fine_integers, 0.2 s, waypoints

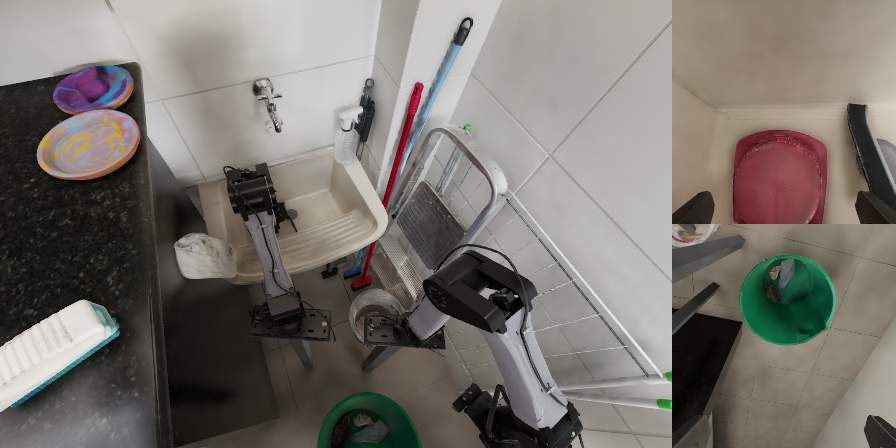R -202 -279 267, -8 11 -99, -79 -61 -1, 91. L 403 321 100, 61 29 -73, 42 -91 0, 84. Camera -182 39 1055, 51 1 -86, 6 -100 2
-20188,-27912,26671,-27569,13522,1823,9144,40342,32069,10036,-27215,-6070,-10644,8405

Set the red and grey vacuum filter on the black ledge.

-20173,-27893,26652,-27562,13524,1818,9200,40840,32593,9210,-27035,-5999,-10795,8468
